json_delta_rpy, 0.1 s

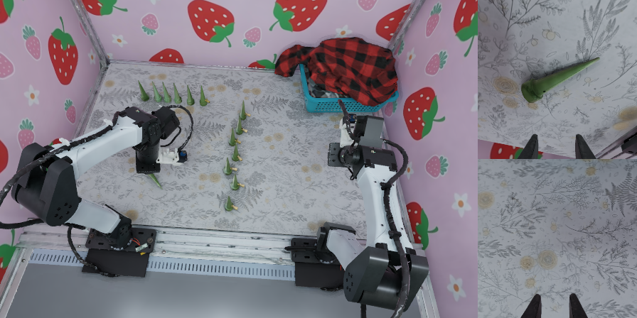R 259 -327 156, 56 0 -83, -1 -100 0, 22. L 203 250 96, 3 27 -96, -97 -23 -10, 30. Camera -186 -38 876, 49 1 -87, 6 -100 2

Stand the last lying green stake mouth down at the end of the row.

{"left": {"position": {"x": 0.3, "y": 0.2, "z": -2.3}, "rotation": {"roll": 0.6, "pitch": 0.5, "yaw": -4.2}}}
